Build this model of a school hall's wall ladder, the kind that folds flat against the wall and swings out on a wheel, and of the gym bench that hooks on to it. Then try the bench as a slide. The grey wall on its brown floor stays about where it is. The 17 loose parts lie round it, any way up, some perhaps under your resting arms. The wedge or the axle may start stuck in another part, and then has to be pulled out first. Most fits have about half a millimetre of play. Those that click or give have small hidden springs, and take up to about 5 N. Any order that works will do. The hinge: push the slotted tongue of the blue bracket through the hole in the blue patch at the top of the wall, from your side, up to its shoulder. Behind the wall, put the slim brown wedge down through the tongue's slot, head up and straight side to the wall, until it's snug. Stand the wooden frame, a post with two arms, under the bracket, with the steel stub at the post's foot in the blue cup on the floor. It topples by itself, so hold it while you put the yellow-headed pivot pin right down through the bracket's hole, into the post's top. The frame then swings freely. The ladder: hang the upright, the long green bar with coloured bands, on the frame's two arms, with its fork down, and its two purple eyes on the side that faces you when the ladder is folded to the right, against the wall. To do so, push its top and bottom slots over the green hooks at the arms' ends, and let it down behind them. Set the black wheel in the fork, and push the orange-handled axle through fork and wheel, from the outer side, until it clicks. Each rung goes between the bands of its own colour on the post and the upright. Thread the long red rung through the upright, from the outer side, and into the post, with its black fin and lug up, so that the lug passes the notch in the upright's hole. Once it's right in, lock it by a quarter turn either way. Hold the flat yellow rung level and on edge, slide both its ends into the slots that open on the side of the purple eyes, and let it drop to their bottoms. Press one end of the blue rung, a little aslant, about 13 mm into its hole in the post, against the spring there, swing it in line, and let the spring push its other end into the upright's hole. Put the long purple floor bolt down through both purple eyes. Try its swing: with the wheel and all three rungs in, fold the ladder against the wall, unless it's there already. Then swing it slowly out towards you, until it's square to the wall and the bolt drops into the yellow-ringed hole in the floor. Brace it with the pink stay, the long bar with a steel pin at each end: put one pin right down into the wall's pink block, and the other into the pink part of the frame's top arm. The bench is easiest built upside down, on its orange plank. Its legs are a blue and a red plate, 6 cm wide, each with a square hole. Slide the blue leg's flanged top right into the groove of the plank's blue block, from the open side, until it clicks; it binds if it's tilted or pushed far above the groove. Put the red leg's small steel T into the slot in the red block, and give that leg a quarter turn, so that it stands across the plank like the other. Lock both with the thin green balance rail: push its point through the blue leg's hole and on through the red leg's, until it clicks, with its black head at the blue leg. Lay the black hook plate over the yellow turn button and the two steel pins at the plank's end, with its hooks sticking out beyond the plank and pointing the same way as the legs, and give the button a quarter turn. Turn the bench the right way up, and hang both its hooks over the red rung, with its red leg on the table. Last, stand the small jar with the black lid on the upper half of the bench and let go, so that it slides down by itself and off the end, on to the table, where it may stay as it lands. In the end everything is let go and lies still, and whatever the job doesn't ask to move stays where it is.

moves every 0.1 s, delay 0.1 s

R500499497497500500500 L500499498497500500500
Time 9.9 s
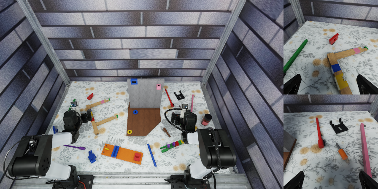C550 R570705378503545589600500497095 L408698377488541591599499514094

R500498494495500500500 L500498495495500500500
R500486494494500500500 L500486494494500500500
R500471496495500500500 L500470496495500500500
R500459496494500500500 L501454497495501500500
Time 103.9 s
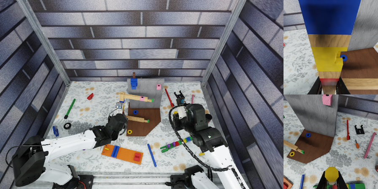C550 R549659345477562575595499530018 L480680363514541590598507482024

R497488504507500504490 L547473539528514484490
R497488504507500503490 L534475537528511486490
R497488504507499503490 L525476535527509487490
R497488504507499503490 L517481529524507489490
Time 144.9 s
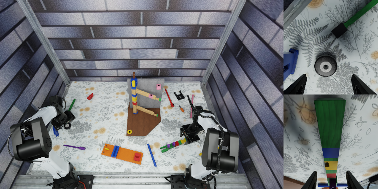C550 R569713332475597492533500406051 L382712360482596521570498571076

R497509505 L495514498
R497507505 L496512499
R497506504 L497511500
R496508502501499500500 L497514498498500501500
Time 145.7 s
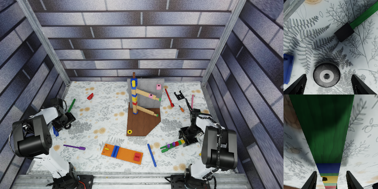C550 R567717331475596491533500406051 L381717361482596520570499571076

R497503502 L498509496
R498502503 L498508496
R498501503 L498508496
R498501503 L498507496
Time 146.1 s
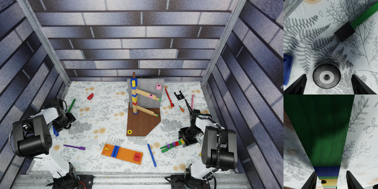C550 R567718331475596491533500406051 L381718360482596520570498571076

R498500503 L498507496
R498500503 L498507496
R498500503 L498507496
R498500503 L498506496
R498500503 L498506496
R498500503 L498506496
R498499503 L498506496
R498499503 L498506496
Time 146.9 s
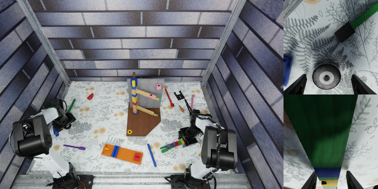C550 R567718331475596492533500406051 L381718361482596520570499571076

R499499502 L498505496
R500499502 L499504497
R500499502 L499501499
R500499502
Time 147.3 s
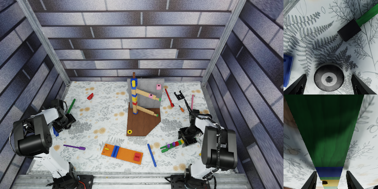C550 R567718331475596492534501406051 L380719359481596518570500571076

R500499502
R500499502
R500499502
R500499502
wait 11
R500499501500500500460 L500500501500500499460
R500499501500500500460 L500500501500500499460
R500500501500500500468 L500500501500500500460
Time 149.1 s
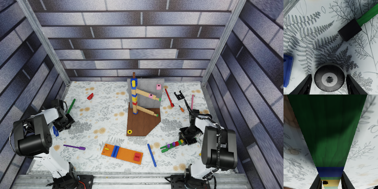C550 R567718332475596492534501406021 L380720359481597518570500571048

R500500501500500500479 L500499501500500500460
R500500501500500500479 L500499501500500500460
R501500500500500500479 L500499501500500500460
R501500500
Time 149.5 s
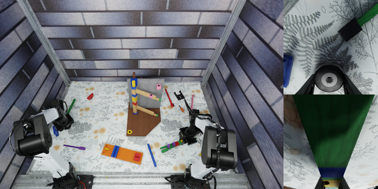C550 R567718332475597492534501406022 L380720359481597518570500571048

R500500500
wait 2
R499492497498500500490 L501492497498500499490
R498484493496499501490 L503485493497500498490
R497474494497499501490 L508474495499504499490
R497467495 L513466497501507500490
R496463502505496499490 L526456497505514502490
